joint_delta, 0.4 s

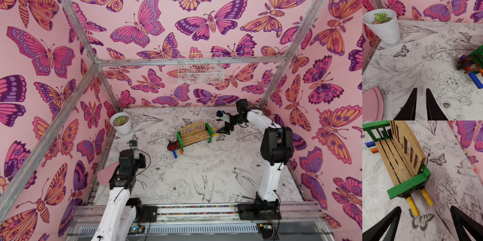R joints 3 121 98 -49 -42 -71, 462 -166 119, 20 69 -70, 98 -19 10, 90. L joints 1 40 23 -19 1 0, 266 306 129, 81 0 -59, 1 -100 1, 19. Camera -125 71 887, 64 0 -77, -2 -100 -2

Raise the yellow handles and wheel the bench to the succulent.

R491756850161482226501 L500500502500499499499
